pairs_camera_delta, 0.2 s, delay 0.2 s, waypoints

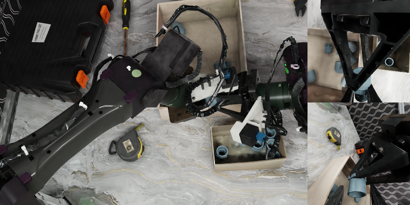R 136 -6 738, -90 6 42, -35 -68 -65, 42. L 102 -3 741, 60 16 79, 15 94 -30, 22. Camera 868, -15 -36 -92

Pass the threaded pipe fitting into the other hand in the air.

R: position x=+0 y=+0 z=+0 rotation rx=-0.1 ry=-0.2 rz=-0.5 grip=-2 | L: rotation rx=+0.0 ry=-0.5 rz=-0.2 grip=-11
